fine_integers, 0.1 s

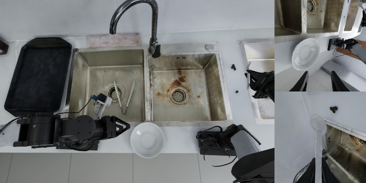R 248 -381 143, 78 30 -55, -61 17 -77, 13. L 31 85 166, 11 -75 -65, 12 -64 76, 42. Camera 0 1 710, 29 7 -96, 3 -100 -6
24751,-38083,14261,-15324,15634,-4692,1263,3129,8546,16591,22743,2025,645,4170

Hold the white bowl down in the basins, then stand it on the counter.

21729,-39331,12849,-15476,16029,-4029,0,1167,10418,11809,24592,699,240,4220
